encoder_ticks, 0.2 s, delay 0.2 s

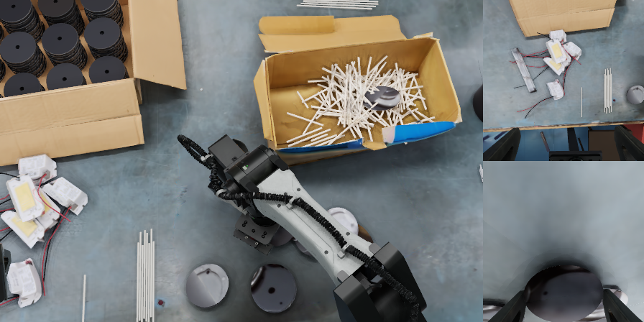R joints 37 144 124 -79 6 -18, 367 -53 20, -6 -18 -98, 82 -57 5, 74. L joints 13 77 97 -85 6 12, 268 355 311, 44 -1 -90, 1 -100 2, 94. Camera 119 14 1071, 33 -1 -94, -4 -100 0
2468,3683,3457,1152,2116,1849,74,2200,2919,3154,1081,2121,2179,94

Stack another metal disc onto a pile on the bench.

2468,3688,3477,1131,2117,1849,29,2200,2919,3154,1081,2121,2179,94
